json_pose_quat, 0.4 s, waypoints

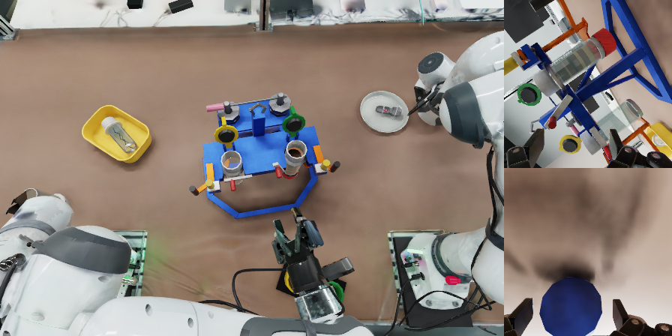R 542 -735 32, 0 -70 -71, 100 -1 1, 84. L 90 -36 274, 95 26 -15, -27 52 -81, 70. Camera -14 30 934, 33 2 -94, 0 -100 -2
{"right": {"position": [0.542, -0.735, 0.032], "rotation": [0.270, 0.659, 0.649, -0.267], "gripper": 0.084}, "left": {"position": [0.090, -0.036, 0.274], "rotation": [0.614, -0.437, 0.620, -0.220], "gripper": 0.070}}

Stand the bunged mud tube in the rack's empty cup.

{"right": {"gripper": 0.085}, "left": {"position": [0.103, -0.060, 0.248], "rotation": [0.640, -0.299, 0.700, -0.110]}}
